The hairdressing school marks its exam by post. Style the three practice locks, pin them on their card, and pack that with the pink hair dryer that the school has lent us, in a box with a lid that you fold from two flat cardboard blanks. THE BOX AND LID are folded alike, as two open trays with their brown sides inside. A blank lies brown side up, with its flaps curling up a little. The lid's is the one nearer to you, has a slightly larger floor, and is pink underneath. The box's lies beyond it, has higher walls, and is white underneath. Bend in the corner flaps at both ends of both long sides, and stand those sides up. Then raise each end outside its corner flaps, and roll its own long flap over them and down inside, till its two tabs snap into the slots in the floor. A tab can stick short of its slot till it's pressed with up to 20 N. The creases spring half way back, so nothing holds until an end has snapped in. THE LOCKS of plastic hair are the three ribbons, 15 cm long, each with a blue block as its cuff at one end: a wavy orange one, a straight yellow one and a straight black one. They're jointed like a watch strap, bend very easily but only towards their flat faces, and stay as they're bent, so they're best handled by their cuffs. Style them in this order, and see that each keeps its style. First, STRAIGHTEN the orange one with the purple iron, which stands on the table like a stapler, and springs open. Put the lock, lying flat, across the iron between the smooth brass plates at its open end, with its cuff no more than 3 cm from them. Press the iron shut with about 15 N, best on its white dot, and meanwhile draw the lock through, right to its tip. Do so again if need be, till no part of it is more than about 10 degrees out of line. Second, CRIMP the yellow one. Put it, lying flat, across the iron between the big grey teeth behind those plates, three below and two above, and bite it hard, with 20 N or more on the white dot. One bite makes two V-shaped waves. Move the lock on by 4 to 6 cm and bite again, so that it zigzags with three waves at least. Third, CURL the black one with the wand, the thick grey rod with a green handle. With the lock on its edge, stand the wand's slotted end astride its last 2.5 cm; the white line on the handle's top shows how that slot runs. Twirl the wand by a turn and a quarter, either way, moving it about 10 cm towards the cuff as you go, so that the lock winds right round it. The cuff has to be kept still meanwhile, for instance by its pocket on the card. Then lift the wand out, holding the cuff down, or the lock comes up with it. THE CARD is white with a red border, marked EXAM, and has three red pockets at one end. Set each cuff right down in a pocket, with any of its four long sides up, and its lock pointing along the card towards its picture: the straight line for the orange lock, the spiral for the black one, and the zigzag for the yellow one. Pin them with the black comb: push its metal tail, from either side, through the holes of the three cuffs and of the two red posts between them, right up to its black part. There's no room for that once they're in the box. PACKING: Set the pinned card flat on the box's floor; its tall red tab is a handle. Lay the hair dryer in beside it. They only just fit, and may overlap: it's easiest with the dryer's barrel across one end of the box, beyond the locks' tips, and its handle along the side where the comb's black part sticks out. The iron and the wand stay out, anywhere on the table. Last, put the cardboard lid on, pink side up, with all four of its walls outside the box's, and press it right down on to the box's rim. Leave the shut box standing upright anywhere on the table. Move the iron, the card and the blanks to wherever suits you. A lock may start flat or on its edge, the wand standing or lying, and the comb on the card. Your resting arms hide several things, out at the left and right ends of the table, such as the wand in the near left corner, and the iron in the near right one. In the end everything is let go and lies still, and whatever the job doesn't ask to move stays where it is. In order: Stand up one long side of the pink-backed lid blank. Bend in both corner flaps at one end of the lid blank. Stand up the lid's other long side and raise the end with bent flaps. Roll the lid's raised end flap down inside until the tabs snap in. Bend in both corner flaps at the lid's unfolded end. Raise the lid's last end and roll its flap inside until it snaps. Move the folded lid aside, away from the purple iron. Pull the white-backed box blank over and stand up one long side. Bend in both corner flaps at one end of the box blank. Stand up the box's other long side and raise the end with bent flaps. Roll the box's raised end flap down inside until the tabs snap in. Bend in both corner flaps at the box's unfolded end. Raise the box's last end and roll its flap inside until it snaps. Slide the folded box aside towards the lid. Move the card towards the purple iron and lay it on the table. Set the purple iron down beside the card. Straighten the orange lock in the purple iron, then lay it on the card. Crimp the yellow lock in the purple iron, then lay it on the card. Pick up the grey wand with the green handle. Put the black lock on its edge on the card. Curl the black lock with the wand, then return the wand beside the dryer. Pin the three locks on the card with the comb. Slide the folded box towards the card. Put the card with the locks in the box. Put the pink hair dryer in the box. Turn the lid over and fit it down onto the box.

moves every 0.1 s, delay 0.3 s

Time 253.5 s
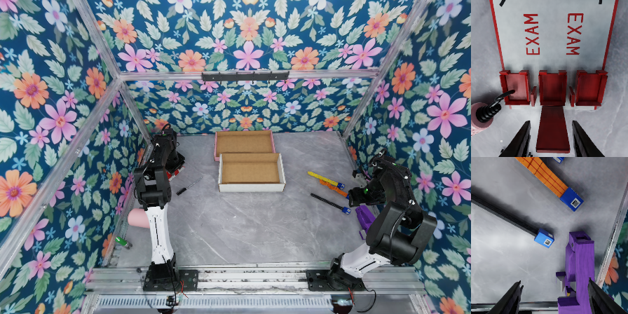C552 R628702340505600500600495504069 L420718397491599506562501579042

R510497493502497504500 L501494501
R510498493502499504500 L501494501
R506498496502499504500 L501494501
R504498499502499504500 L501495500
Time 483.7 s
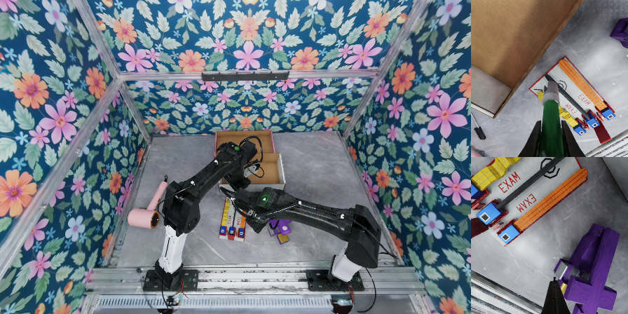C552 R521700326501598521566484574000 L498696358502600502562500421020

R511490503506469507500 L500505501
R511490503507469507500 L500505502
R510490504507469507500 L500505502
R510490504508468507500 L500505502
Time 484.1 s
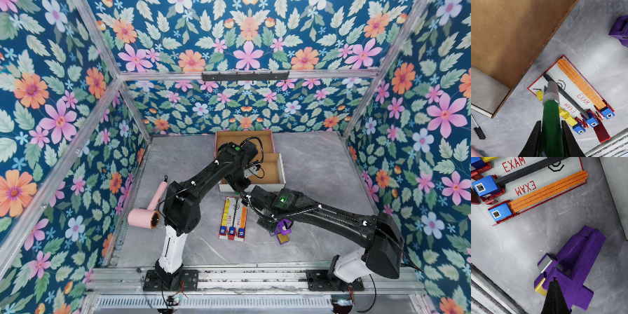C552 R529698327492597525543481588000 L498696358502600501562500421020

R510490503509468506500 L500505502
R510490502510468506500 L500505502
R509490502510468506500 L501504502
R509490502511468506500 L501504501
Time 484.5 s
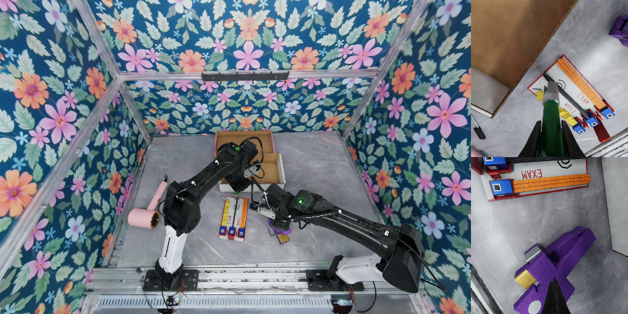C552 R535697328485595527523477595000 L498696358502600501561500421020

R509490503511468506500 L500502500
R508490502511469505500
R505491501510471505500
R502492500509474505500
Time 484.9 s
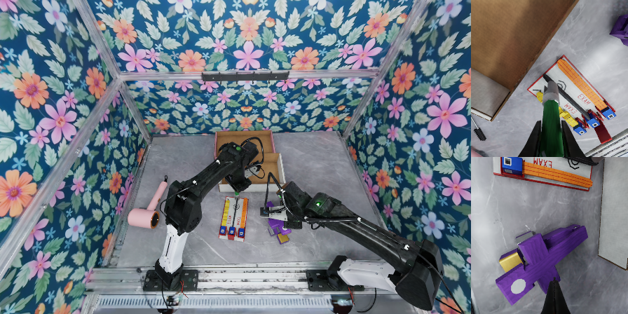C552 R542695328477593530499469595000 L498697358501600500561500421020

R497494499506480505500
R496494500506483506500
R496494500505484506500
R499494500506485506500
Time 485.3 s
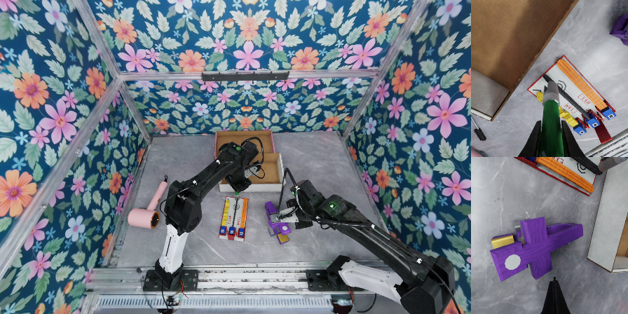C552 R547694329471591531481463591000 L498697358501600500561500421020

R499492500506484506500
R499493499506484506500
R496494499505487506500
R494495498503490505500
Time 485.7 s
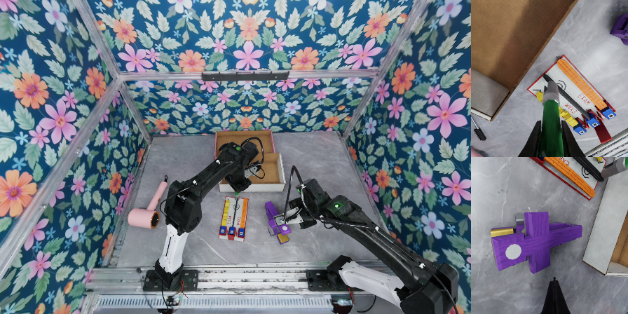C552 R549693329467589531472460587000 L498697358501600500561499421020

R492496497502492505500
R492495498502494505500
R493496499502495505500
R493496499501496505500
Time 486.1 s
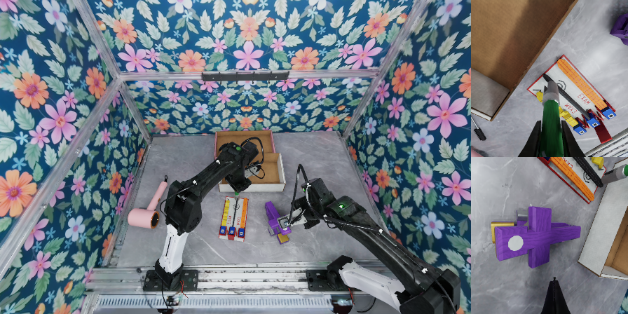C552 R550693329465588531466457584000 L498697358501600500561499421020

R493496499501496505500
R493496499501497505500
R493495499501497505500
R493495499501497505500
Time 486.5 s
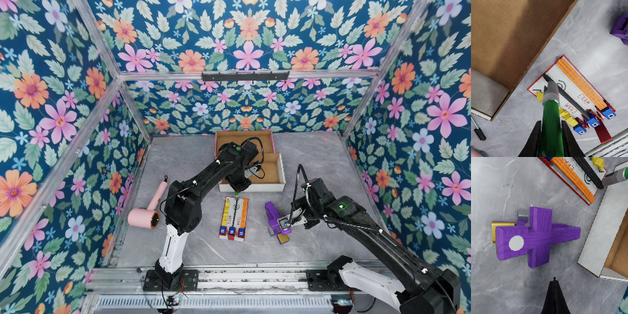C552 R550693329464588530464457583000 L498697358501600500561499421020

R493496499501496505500
R493496499501496505500
R493496499501496505500
R493496499501497505500 L500502501
R493495499501497505500 L500504501
R494496500501497505500 L500505501
R495496500502498505500 L500506502
R495496500502498504500 L500509502
R495496500502498504500 L500512501
R495496501501498504500 L500514501
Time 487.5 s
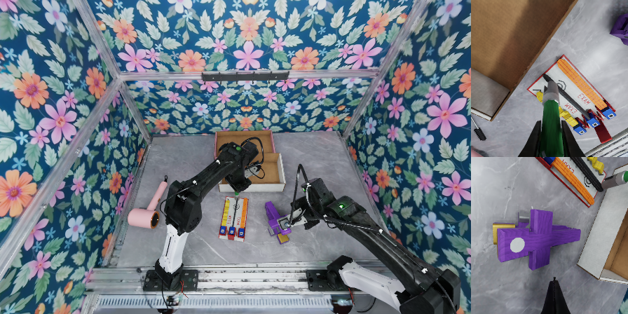C552 R549693329463588530464457583000 L498697358501600500561500420020

R495496501501498504500 L501514501
R495496501501498504500 L502513502
R495496501502498503500 L502512503
R495497501502498503500 L502512502
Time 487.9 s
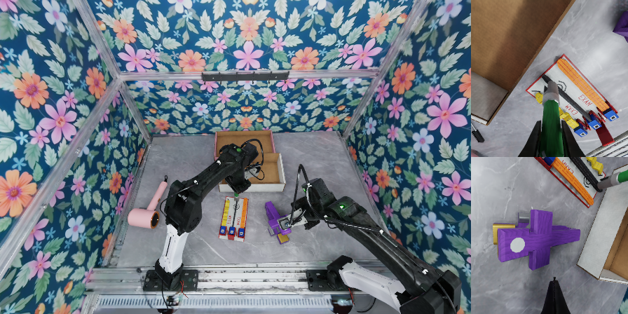C552 R549693329463588530464457583000 L498700358500600499560499420020

R495497501502498503500 L502512502
R496497501501498503500 L502509502
R496497500501498503500 L502506502
R496497500501498503500 L502503502
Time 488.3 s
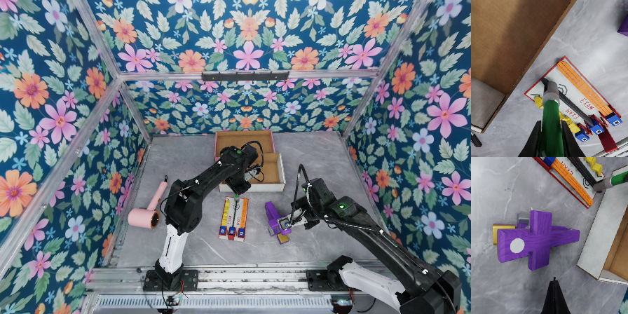C552 R549692329462588530464456583000 L498703358500600499560499420020

R496497501 L501503502
R497497501 L500503501
R497498501 L500503501
R497498501 L501503501
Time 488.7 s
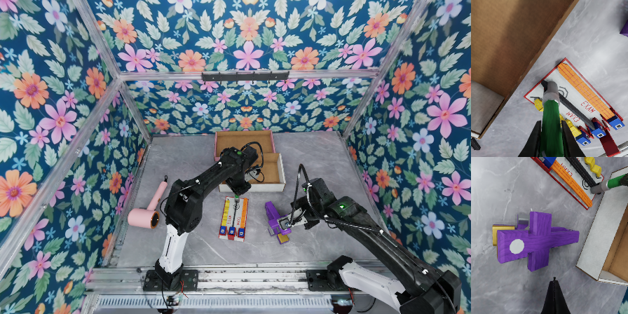C552 R549692329461587529464456582000 L498704358501600500560499420020

R497498501 L501503500
R497498501 L501503500
R497498501 L500503501
R497498501 L500503501
R497498501 L500503501
R497498500 L501503501
R498498500 L500503501
L500503500
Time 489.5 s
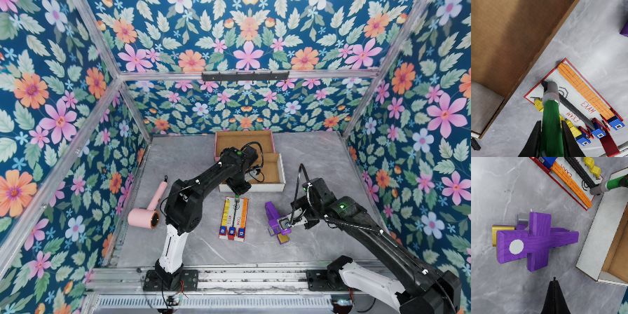C552 R549692329460587529464456582000 L498704358501600500560499420020

L500503500
L500503500
L500502500
L500502500
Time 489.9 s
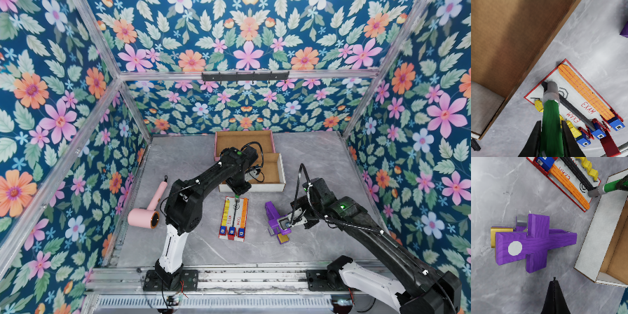C552 R548692329459586530464455582000 L498704358501600500560499420020

L499502499500492500490
L499502499500484500490
L498502498500477500490
L498500499500473499490
L498500499500471499490
L499498499501470499490
L499498499501470499490
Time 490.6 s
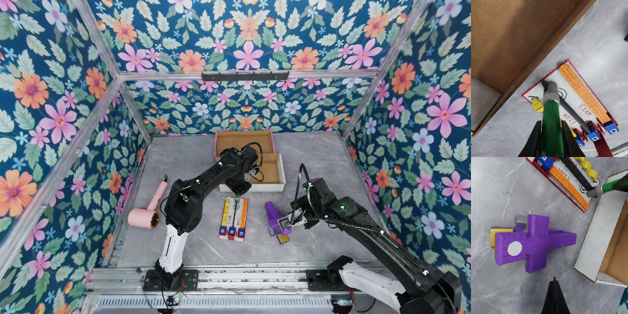C552 R548692329459586530464455582000 L498705358500600499571499430020

L499498499501469499490
L498498499501469499490
L498498498501469499490
L498498497501469499490
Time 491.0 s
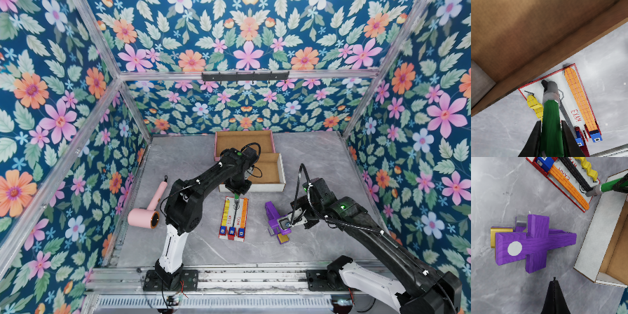C552 R548692329459586530464455582000 L498705358500600499587499451020

L497498497501469499490
L497498497501469499490
L497498496500469499490
L497498496500469499490
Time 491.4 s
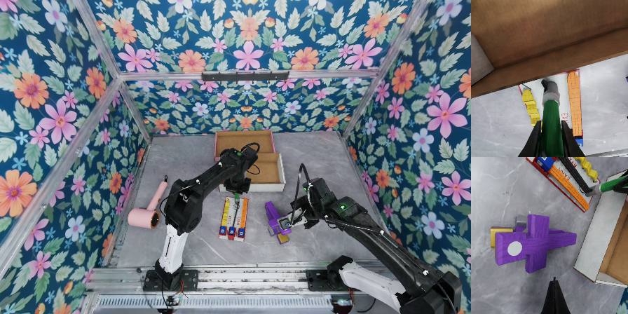C552 R548692329459586530464455582000 L498705358501600499597499476020

L497498496500469499490
L497498495500468499490
L497498495500468500490
L497498495500468500490
